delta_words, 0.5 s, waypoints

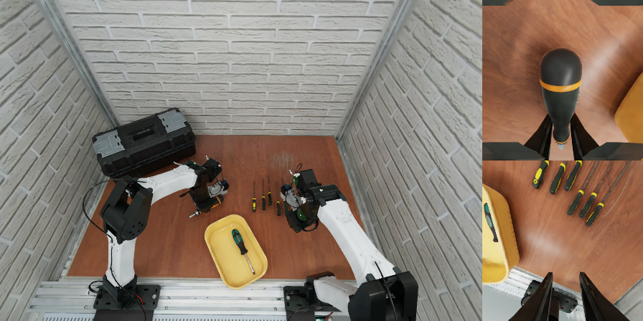R 198 752 320, -8 99 14, 89 0 46, 38. L -135 855 425, 3 100 -2, 58 -3 -81, 25. Camera 888, 1 79 62, 100 -1 0

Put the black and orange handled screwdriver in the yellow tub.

R right 0 open 1 L right 22 up 110 near 28 tipaway 3 ccw 23 tipright 1 close 25
